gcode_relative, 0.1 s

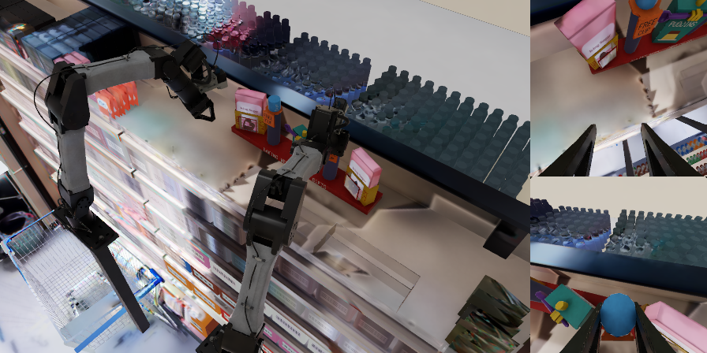R 608 -125 201, 86 17 -48, 20 -98 1, 39. L 440 225 200, 41 -19 -89, -34 -94 4, 59. Camera -190 -532 1023, 50 42 -75, 64 -77 0

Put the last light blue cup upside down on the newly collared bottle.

T1 G91 G1 X-0.2 Y-0.1 Z-0.4 A0.0 B0.0 C0.0 S34.1
T2 G91 G1 X0.0 Y0.0 Z0.0 A0.0 B0.0 C0.0 S59.2
